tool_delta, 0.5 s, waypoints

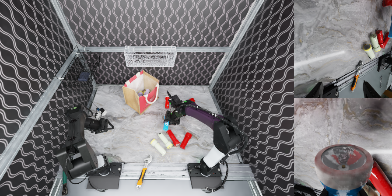R 141 788 412, -38 93 4, 89 37 -26, 33. L -237 713 329, 60 79 13, 80 -60 0, 59. Camera 891, 0 78 63, 100 0 0

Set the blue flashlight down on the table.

R459423506556490489467 L495521516490501497501
